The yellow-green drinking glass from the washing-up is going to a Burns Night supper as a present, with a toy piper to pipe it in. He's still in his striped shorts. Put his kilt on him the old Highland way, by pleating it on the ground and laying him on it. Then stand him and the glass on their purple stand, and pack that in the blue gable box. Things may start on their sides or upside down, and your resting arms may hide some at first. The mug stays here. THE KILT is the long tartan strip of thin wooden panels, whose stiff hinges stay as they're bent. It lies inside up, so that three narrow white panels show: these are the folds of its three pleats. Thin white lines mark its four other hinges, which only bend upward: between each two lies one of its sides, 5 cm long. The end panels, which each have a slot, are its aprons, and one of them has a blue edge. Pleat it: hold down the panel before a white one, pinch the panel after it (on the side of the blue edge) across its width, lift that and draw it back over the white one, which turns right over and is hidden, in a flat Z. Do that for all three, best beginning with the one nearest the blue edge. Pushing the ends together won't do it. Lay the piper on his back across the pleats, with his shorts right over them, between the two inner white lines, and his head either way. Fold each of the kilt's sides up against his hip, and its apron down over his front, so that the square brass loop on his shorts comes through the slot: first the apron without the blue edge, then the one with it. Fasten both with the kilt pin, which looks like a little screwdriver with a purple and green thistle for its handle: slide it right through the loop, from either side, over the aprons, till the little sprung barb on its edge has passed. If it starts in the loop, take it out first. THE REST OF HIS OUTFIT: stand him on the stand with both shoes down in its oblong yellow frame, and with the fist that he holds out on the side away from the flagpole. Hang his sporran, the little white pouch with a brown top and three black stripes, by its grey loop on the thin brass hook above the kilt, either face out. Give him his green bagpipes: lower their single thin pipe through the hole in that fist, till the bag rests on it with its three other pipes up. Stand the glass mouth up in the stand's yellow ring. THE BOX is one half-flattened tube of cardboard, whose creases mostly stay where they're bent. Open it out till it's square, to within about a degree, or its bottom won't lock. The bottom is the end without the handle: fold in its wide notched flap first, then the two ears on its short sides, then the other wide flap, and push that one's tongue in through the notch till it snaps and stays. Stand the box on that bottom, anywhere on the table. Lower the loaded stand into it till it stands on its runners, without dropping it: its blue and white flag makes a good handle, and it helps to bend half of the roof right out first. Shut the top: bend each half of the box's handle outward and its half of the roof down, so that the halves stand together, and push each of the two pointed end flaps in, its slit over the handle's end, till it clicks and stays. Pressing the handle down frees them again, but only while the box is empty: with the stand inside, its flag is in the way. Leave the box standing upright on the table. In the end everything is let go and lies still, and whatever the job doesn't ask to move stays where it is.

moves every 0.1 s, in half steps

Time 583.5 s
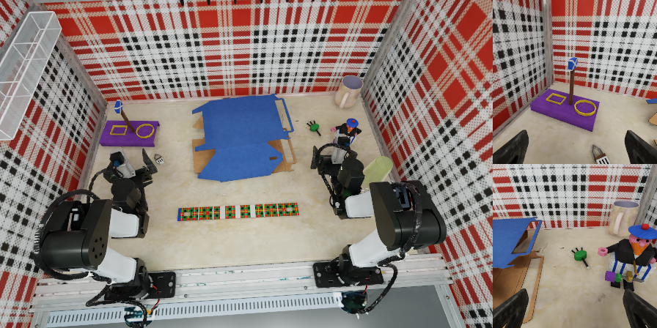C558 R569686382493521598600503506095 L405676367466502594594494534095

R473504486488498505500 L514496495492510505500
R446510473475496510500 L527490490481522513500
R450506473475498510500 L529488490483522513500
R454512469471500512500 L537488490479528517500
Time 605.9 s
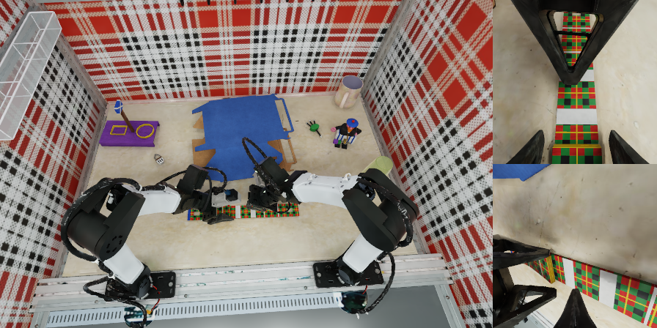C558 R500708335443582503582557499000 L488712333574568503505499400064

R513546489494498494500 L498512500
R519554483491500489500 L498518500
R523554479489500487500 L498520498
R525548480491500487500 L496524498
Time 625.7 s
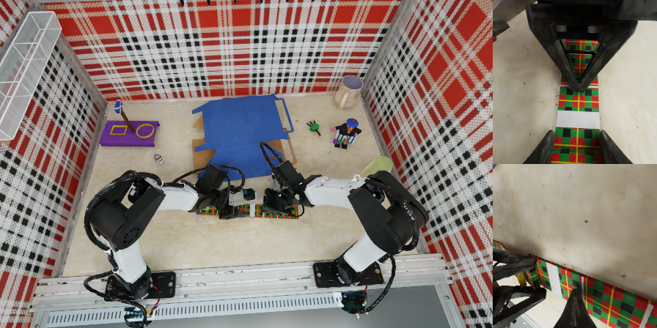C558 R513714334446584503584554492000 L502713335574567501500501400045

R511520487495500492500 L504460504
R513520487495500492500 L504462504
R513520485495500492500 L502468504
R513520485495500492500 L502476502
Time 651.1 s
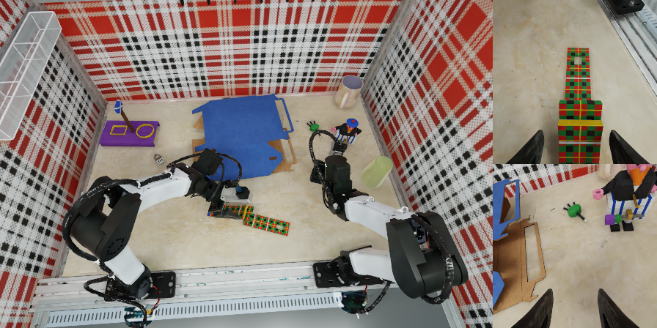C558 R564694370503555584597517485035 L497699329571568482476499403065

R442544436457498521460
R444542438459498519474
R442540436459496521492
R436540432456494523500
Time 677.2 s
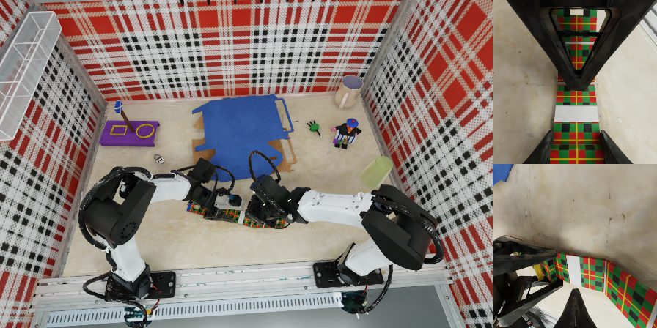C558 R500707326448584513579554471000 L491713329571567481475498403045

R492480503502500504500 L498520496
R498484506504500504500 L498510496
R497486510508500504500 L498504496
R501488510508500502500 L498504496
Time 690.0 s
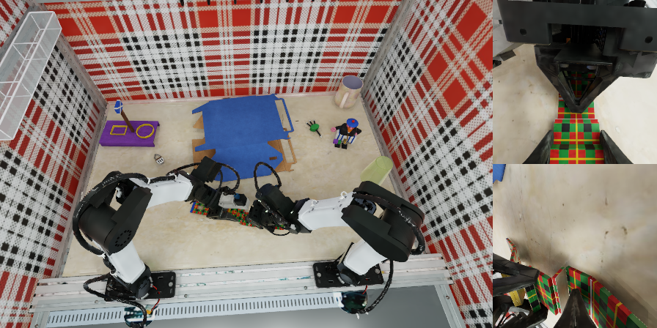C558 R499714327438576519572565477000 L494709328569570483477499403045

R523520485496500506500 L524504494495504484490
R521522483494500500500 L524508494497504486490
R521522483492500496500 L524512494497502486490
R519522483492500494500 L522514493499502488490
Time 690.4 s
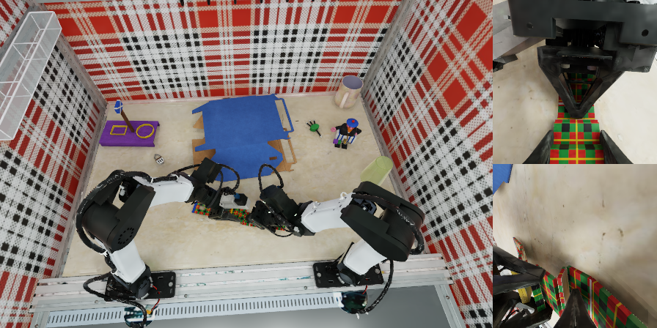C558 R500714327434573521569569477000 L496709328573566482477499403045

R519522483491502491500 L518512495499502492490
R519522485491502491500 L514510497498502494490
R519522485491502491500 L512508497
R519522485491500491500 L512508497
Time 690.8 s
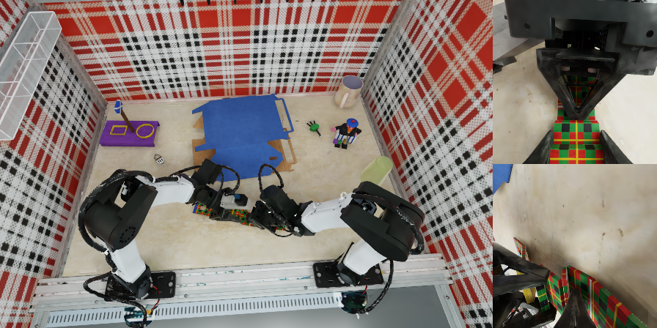C558 R500714327434573521569569477000 L497710328574565482477499403045

R519522483491500491500 L510508497
R519522483491500491500 L510508497
R519522483491500491500 L510508497
R519522483491502491500 L510508497
R519522483491502491500 L510508497
R519522485491502491500 L510506497
R519522485490502493500 L510506497
R519522485490502493500 L510506497
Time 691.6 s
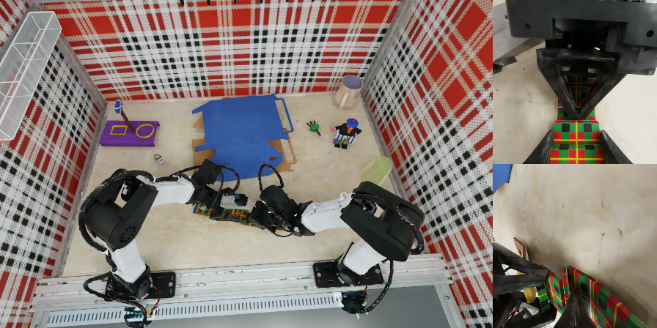C558 R500714327434572521569569477000 L497710328574565482477499403045

R519522483491500491500 L510506497
R519522483491500491500 L508506497
R519522483491500491500 L510506497
R525492488494500496500 L508506497
R531462492496498498500 L508506497
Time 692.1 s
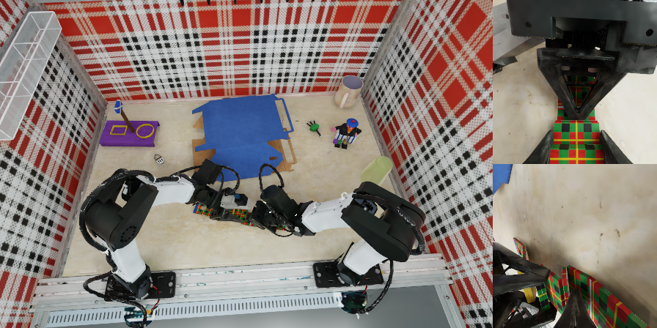C558 R501714326435574520570568477000 L497710328575564482477499403045

R534436494500496500500 L508506497
R520432499504496504500 L500508494
R530438494506494506500 L497510488496502504490
R547450485502494504500 L495512486494502506490
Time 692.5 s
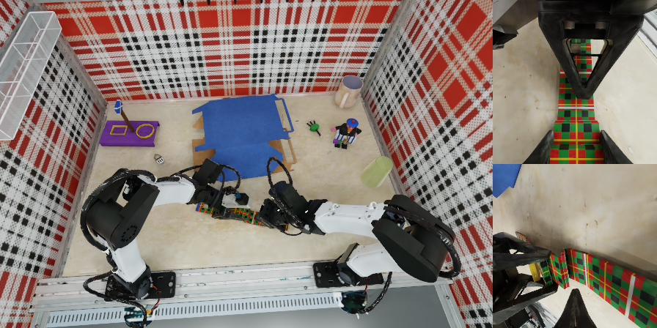C558 R508708325437575519571566475000 L499709329576562483477503403045

R565450480502496504500 L495512486494502506490
R551462479502496504500 L495512486494502506490
R541452493510496501540 L495512486494502506490
R533438510518498499540 L493512486494502506490
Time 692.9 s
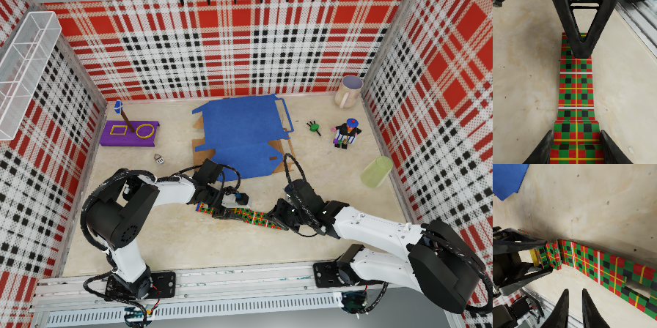C558 R517703323438576520572565475027 L499709329576562483477503403045

R534416526526500500540 L493512486494502506490
R520418529526500504540 L495512486494502506490
R518412537530500502540 L491520485492502505490
R522412539532502500528 L489528485492502503490
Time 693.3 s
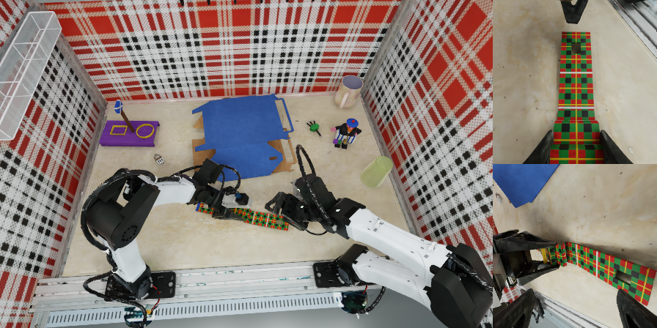C558 R522695326440576526573565480086 L499710329576562483477502403045

R527396548536504500512 L485534487492500503490
R519404543534504502505 L485532487494500504490
R523406544536504500500 L479536487494500506490
R531410546536504498500 L475540488494500508490
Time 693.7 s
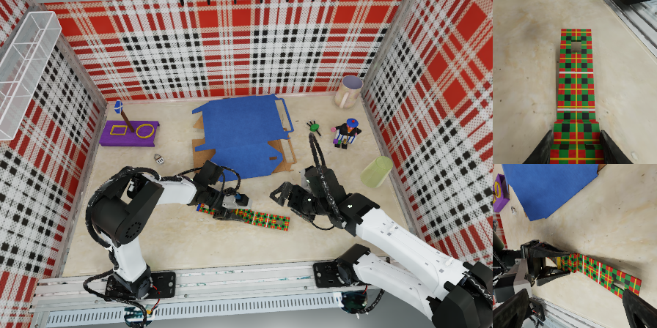C558 R528685332444574537575565485094 L500711329579559481475502403045

R539398555542506499500 L471546490493498510490
R527406548538504500500 L469544490493498512490
R531414548538504496500 L465552490495498514490
R539420555541506491500 L458558491495498518490
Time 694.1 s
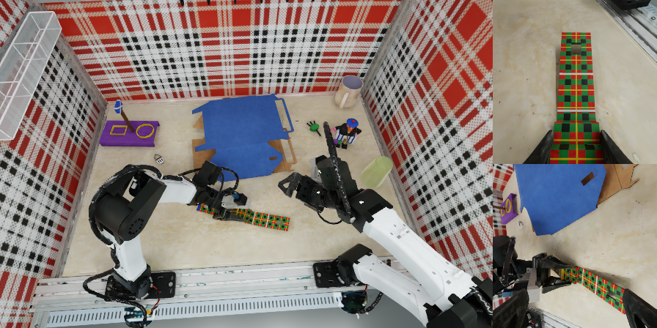C558 R533678337448571547577563489094 L500711329581556480475502403045

R546420561541508489500 L456564491497498518490
R550422569545508487500 L456564491497496522490
R553426575547508485500 L456562491498494526490
R553434577547508485500 L456562491498494528490
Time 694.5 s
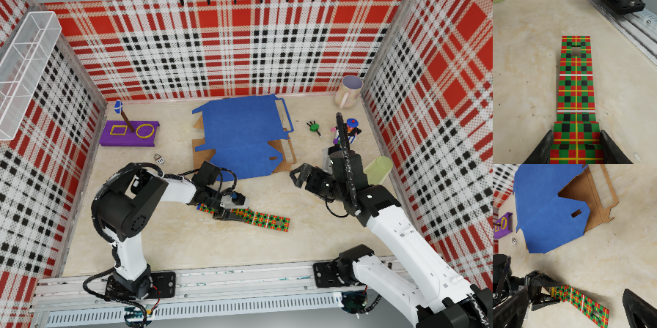C558 R543675345458570557582557491094 L500711329582552478473503404045

R553438581549508483500 L460552496498492534490
R555442586549508481500 L466540498500490538490
R555448584549506481500 L470530502502488540490
R559448584549508479500 L474520500502488540490
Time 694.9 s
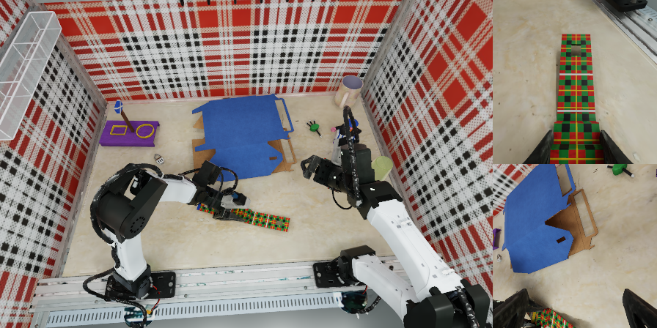C558 R552675354468567567587549492094 L500711329580556479474502403045

R561448584549508479500 L476514501502488538490
R559444580549508479500 L476508499500490532490
R563440582552508477500 L476512497500486526490
R565438582554508477500 L476516493501482522490
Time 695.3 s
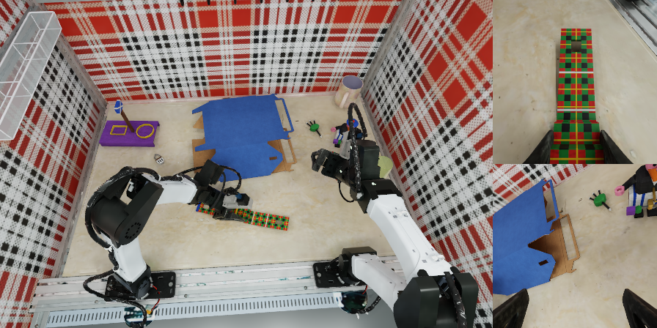C558 R563675364479562576591540493094 L499711329576562483477501403045

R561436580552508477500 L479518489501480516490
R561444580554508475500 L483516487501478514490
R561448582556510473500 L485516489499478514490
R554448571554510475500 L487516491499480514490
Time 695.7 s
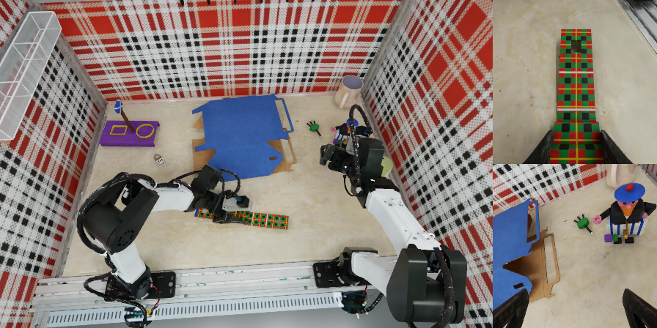C558 R572679372489555582595530492094 L499711328577563489485501401045

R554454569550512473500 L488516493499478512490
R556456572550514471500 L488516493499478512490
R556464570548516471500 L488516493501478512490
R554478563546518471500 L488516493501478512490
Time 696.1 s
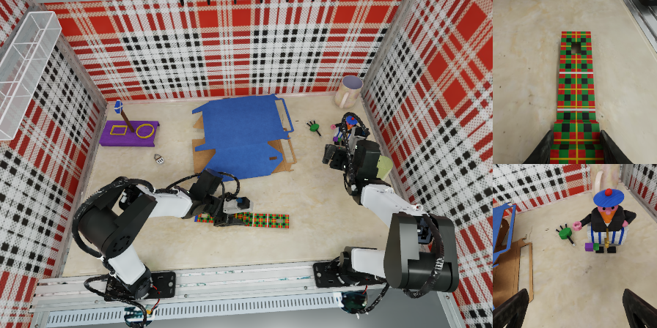C558 R579686379500551586598519489094 L499711326577563494493500400045

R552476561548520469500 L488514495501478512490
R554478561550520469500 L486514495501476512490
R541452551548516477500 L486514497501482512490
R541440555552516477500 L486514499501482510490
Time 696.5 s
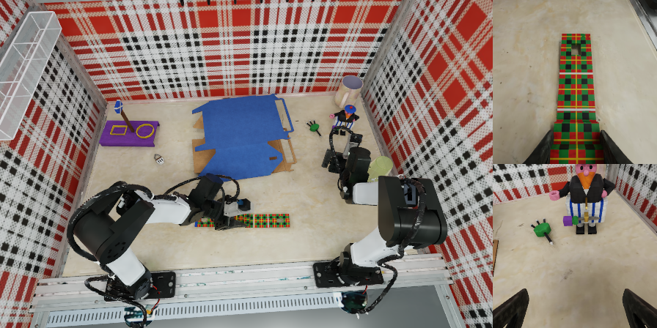C558 R585698384511547588598507484094 L500711325577563500500500400045

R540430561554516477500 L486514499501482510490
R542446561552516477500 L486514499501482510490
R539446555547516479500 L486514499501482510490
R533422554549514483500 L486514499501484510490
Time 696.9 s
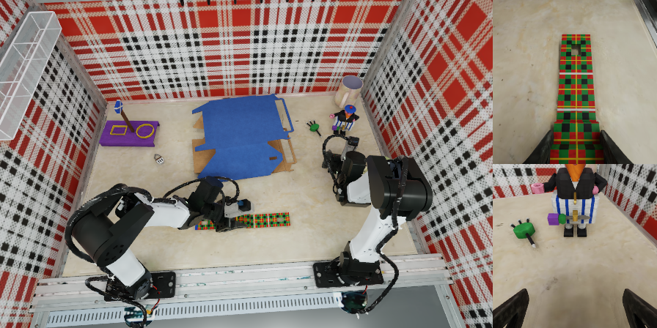C558 R589705388520541589598498479094 L500711325577563503505499400045

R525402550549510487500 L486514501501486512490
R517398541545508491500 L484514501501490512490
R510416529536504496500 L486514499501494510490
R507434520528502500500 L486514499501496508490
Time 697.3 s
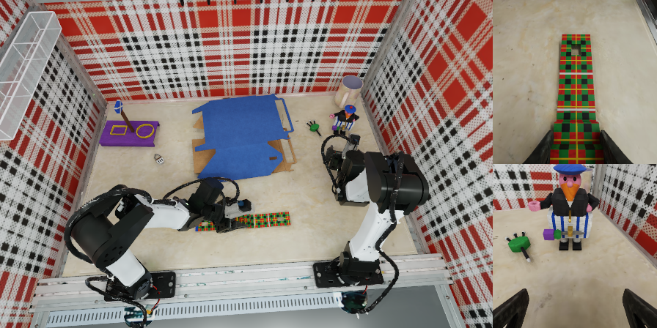C558 R590702391523533591597496477094 L500711325577563505506499400045

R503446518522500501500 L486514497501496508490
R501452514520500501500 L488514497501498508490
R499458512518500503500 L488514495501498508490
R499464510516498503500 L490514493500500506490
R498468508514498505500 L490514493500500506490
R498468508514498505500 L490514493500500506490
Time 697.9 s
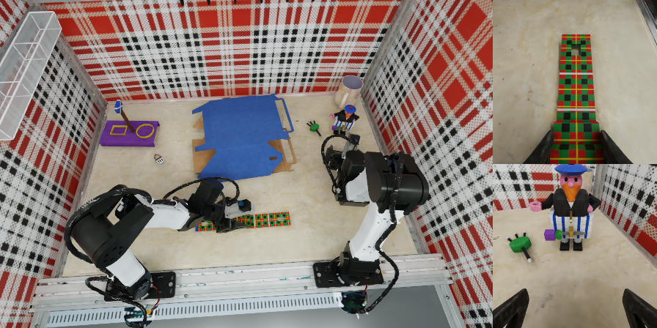C558 R590702391522533592597496478094 L500711325577563505506499400045

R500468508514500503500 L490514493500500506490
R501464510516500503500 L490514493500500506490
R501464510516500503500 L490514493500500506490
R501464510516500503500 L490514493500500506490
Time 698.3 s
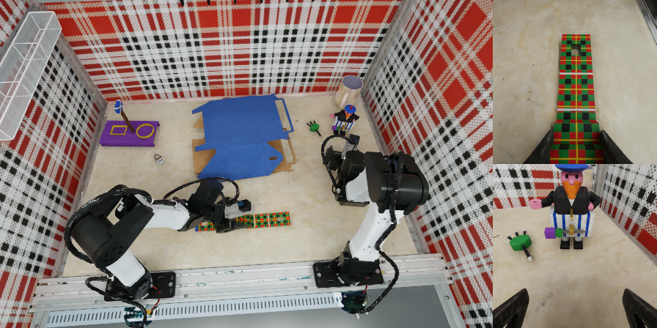C558 R590702391522534591597496478094 L500711324577563505506500400045

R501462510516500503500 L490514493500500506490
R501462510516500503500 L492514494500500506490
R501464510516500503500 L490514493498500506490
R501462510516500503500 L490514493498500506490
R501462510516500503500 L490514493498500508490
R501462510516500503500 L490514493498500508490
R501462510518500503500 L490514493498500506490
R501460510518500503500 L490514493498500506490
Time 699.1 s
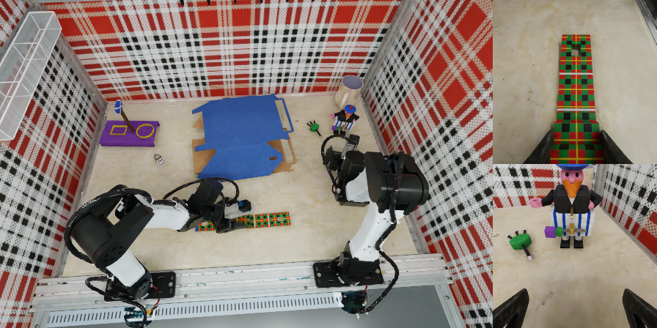C558 R590703390522535591597496478094 L500711324578563505506500400045

R506456540520500505500 L492514494498500508521
R510450569522500507500 L492514494498500508521
R513444587524500507500 L492512496498500506516
R516446595520498505500 L492510500
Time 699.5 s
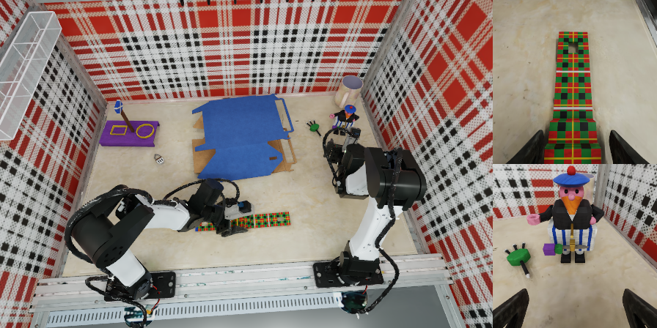C558 R592699401521530593598499478094 L500712323577564504506499400065

R516458593514496501500 L494508502
R513468575510496499500 L494506502
R507474547508498499500 L492474507502500498500
R501474522508498499500 L489444511504502494500
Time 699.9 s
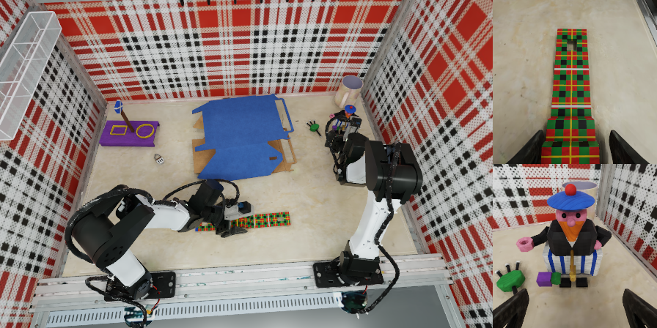C558 R593699408521530593598500478094 L499712323576565503506498400065

R501472514508498499500 L491424513505502490500
R499472510508500499500 L481412517507502490500
R500476506506502498500 L469416514504502494500
R502472506508502499500 L445430509
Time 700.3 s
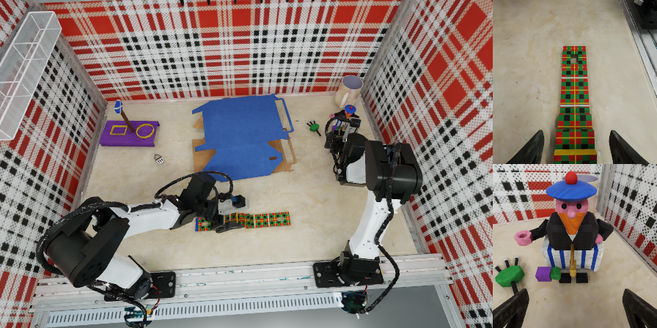C558 R593701407520533592598499479094 L496701324579561504506499400065

R501470508510502499500 L428442504502502502500
R503466508512502499500 L428456498502502504500
R503464508512502499500 L424464493502504506500
R503466508512502499500 L420466491502504506500
